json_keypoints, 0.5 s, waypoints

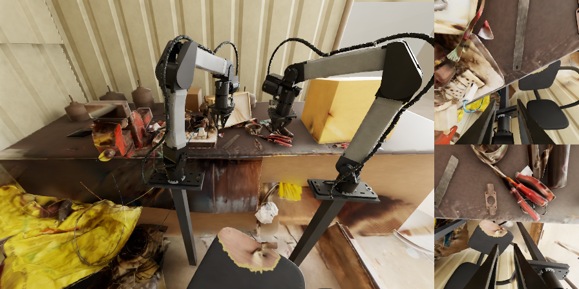R 213 -95 133, 17 2 -99, 17 -98 1, 25. L 248 158 123, -9 5 -100, -47 -88 0, 34. Camera -433 109 491, 81 7 -58, 9 -100 0
{"right": {"points": [192.9, -97.6, 251.1, 209.2, -72.4, 132.7, 217.2, -117.2, 133.0]}, "left": {"points": [258.8, 152.3, 242.3, 235.7, 134.4, 122.8, 261.2, 181.8, 122.9]}}

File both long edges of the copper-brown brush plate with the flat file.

{"done": true}
